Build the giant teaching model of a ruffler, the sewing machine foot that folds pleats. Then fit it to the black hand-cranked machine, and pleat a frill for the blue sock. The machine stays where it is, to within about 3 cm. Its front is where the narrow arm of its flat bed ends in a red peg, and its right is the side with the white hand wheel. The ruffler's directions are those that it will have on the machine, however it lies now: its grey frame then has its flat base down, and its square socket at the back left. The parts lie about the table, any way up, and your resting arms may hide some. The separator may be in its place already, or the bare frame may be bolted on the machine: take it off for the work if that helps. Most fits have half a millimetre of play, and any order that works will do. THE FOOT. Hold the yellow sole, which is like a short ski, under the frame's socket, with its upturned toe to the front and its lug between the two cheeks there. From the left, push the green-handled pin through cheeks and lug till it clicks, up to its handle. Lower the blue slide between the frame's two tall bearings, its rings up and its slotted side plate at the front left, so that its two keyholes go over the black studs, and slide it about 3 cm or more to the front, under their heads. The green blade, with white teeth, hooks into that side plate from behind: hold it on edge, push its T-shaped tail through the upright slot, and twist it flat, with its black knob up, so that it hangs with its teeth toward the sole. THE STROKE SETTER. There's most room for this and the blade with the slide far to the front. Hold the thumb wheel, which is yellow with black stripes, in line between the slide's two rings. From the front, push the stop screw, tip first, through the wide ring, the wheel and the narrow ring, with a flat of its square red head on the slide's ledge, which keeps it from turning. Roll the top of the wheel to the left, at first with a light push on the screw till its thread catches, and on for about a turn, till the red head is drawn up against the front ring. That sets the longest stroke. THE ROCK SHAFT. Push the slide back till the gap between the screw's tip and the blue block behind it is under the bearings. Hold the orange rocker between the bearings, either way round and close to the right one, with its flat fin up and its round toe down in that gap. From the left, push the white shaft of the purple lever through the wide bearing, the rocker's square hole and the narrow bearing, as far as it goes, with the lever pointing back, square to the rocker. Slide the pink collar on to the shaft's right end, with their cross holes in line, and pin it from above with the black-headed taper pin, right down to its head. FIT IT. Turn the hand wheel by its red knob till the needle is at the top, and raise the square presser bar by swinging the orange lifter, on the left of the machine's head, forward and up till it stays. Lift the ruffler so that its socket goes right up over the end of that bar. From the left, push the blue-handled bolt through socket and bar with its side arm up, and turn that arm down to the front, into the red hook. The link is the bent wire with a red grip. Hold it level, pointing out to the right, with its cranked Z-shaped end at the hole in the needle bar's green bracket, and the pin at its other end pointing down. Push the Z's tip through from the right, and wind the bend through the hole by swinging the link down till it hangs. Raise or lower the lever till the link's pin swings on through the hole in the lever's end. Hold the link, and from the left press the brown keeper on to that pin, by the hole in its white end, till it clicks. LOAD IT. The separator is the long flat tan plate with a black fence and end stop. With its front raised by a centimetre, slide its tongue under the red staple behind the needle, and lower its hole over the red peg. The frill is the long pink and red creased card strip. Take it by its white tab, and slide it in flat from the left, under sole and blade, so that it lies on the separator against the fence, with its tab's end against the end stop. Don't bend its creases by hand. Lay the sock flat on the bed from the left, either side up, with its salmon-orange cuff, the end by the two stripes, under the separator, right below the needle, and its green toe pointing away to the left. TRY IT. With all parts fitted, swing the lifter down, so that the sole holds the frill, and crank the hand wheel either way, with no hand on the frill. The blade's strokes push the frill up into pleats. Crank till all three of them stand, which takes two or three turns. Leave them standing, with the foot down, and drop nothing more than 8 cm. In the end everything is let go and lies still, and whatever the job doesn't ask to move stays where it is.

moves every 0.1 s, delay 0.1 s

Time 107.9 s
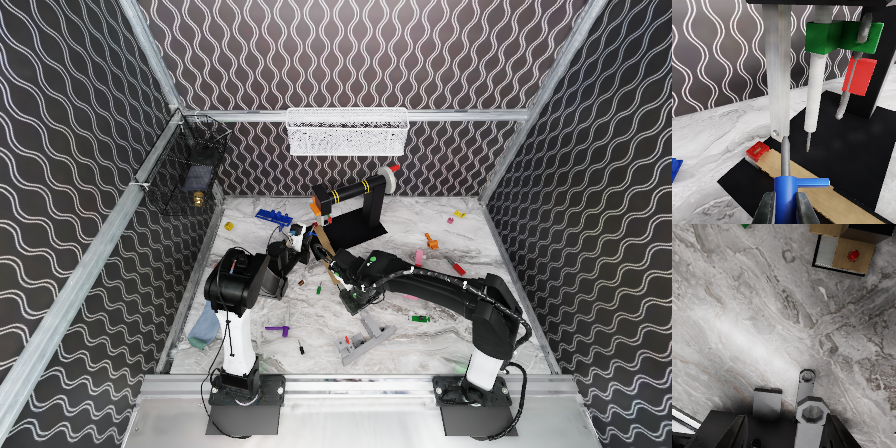C550 R513699334489599507581505558046 L475700400544518588589500455013

R550500484485508478500
R547499489488507480500
R545499493490507481500
R543499497491506481500
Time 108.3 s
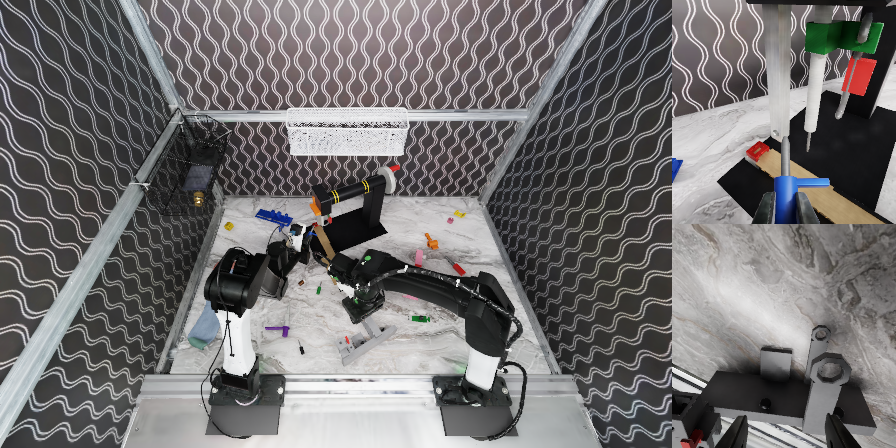C550 R517700326496599490582509556046 L475700400544518588589500455013

R541498500493506482500
R540498501494505482500
R541498501495505483500
R540497504496505483500
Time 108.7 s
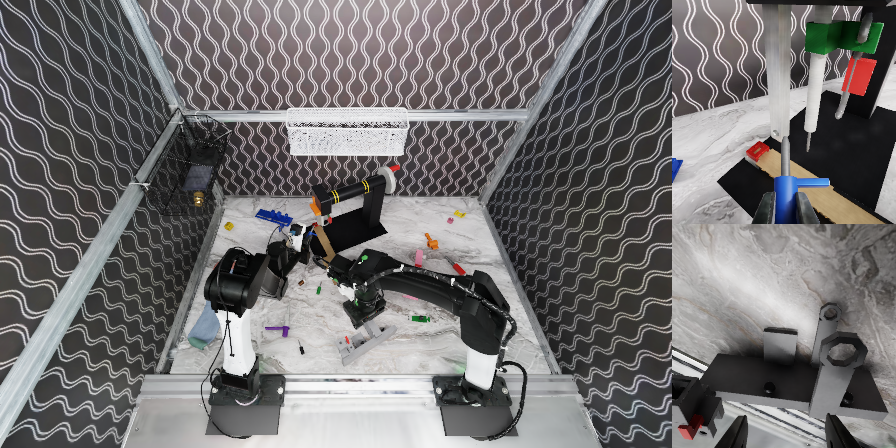C550 R518701322500598482583510555046 L475700400544518588589500455013

R538499507498505484500
R536501510499504483500
R536501511500504484500
R536499511500504484500
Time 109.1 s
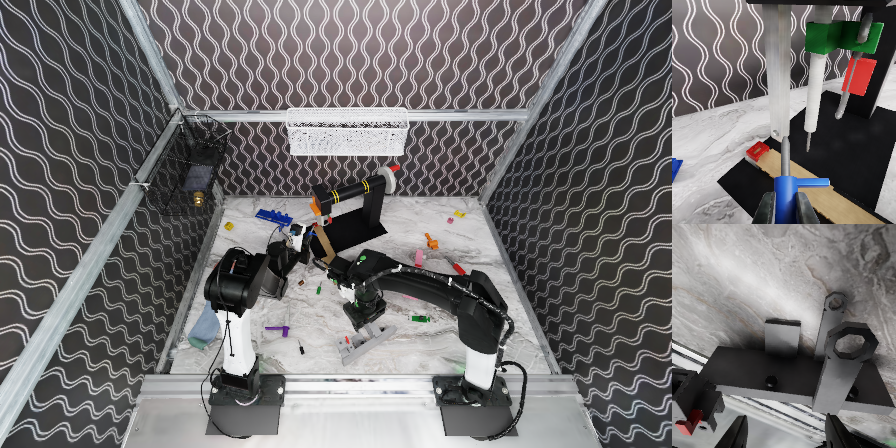C550 R519701321502598479583511555046 L475700400544518588589500455013

R537498512501504485500
R537497512501505485500
R537497512501505485500
R537497512501504485500
R534497511501503486500
